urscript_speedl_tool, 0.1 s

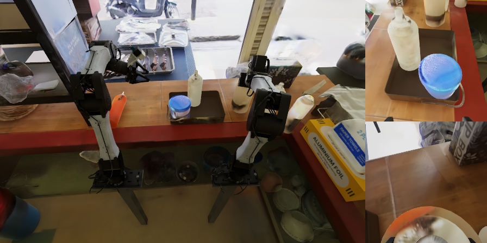R 346 589 777, 17 61 77, 98 0 -22, 59. L -163 522 721, 86 48 15, 18 0 -98, 57. Camera 796, 1 76 65, 100 -1 0

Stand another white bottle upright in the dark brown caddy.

speedl(in_tool([0.005, -0.049, -0.007, 0.17, -0.12, -0.09]), a=5) # right
rq_move(207) # right
speedl(in_tool([0.000, 0.000, 0.000, 0.00, 0.00, 0.00]), a=5) # left
rq_move(102) # left
